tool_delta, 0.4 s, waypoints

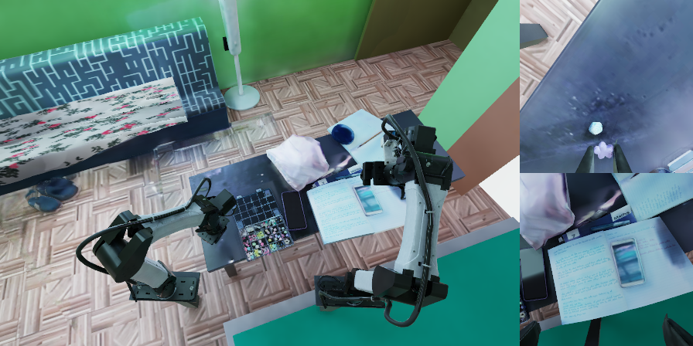R 342 683 410, 0 88 47, 100 0 -1, 92. L -163 965 328, 3 100 3, 52 -4 85, 13. Camera 993, -1 85 52, 100 1 0

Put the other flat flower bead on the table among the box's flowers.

R500500500 L452520459497498509487
